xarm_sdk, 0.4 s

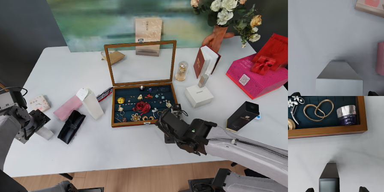R 218 -137 94, 50 -6 -87, -6 -100 3, 53. L 274 465 114, 27 39 -88, 81 -59 -1, 76. Camera -13 0 696, 58 -3 -82, -7 -100 -2
right.set_servo_cartesian([218.1, -137.1, 93.8, 178.0, -29.9, -2.6])
right.set_gripper_position(490)
left.set_servo_cartesian([274.0, 465.3, 114.1, -179.2, -28.6, 53.4])
left.set_gripper_position(702)

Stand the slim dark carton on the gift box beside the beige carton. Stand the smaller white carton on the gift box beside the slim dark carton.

right.set_servo_cartesian([223.4, -130.8, 87.5, 179.2, -28.9, -2.1])
right.set_gripper_position(493)
left.set_servo_cartesian([277.2, 465.8, 113.6, -179.6, -28.9, 52.8])
left.set_gripper_position(696)
